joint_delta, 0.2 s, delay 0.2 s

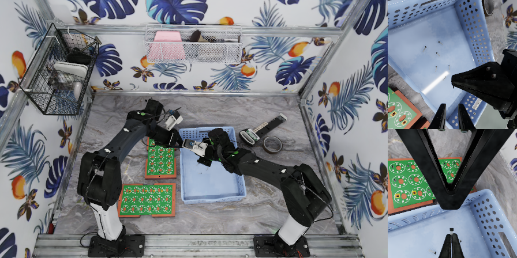R joints 39 100 61 0 -13 -35, 348 24 122, 44 65 -62, 90 -30 32, 2. L joints -17 107 87 -54 43 -1, 352 76 156, -2 -70 -71, -37 -66 66, 16. Camera -110 43 981, 55 -2 -84, 0 -100 2

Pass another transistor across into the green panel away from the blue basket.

R501493504511495499498 L499501505506518501501
